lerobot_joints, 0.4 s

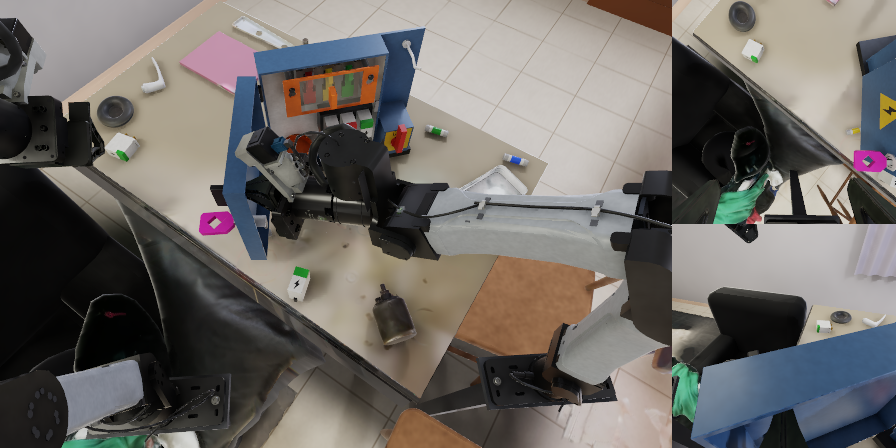R joints 58 100 63 21 -13 -3, 252 152 214, 32 91 -26, 94 -34 -1, 0. L joints 13 76 98 -85 5 11, 266 359 304, 46 2 -89, 2 -100 -1, 92. Camera -60 53 693, 46 -5 -88, -6 -100 2
{"right_j1.pos": 57.6, "right_j2.pos": 99.7, "right_j3.pos": 63.0, "right_j4.pos": 21.1, "right_j5.pos": -12.6, "right_j6.pos": -2.9, "right_grip.pos": 0, "left_j1.pos": 13.4, "left_j2.pos": 75.7, "left_j3.pos": 98.3, "left_j4.pos": -85.2, "left_j5.pos": 5.3, "left_j6.pos": 11.3, "left_grip.pos": 100}

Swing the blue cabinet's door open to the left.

{"right_j1.pos": 60.4, "right_j2.pos": 108.6, "right_j3.pos": 75.4, "right_j4.pos": 18.4, "right_j5.pos": -5.4, "right_j6.pos": -1.4, "right_grip.pos": 0, "left_j1.pos": 13.4, "left_j2.pos": 75.7, "left_j3.pos": 98.3, "left_j4.pos": -85.2, "left_j5.pos": 5.3, "left_j6.pos": 11.3, "left_grip.pos": 100}
